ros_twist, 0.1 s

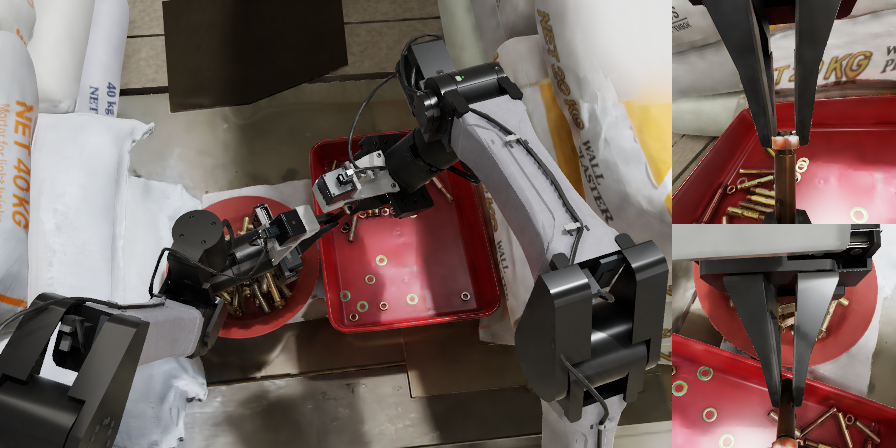R 407 -71 255, -2 59 -81, 92 32 21, 12. L 404 -33 216, 38 -92 -12, -90 -33 -28, 9. Camera 52 -21 934, 44 -3 -90, -10 -99 -2

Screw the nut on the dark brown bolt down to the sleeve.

right_twist: {linear: {x: -0.007, y: 0.002, z: 0.003}, angular: {x: -0.02, y: 1.16, z: -1.55}}
right_gripper: {position: 0.000}
left_twist: {linear: {x: 0.000, y: 0.000, z: 0.000}, angular: {x: 0.00, y: 0.00, z: 0.00}}
left_gripper: {position: 0.000}
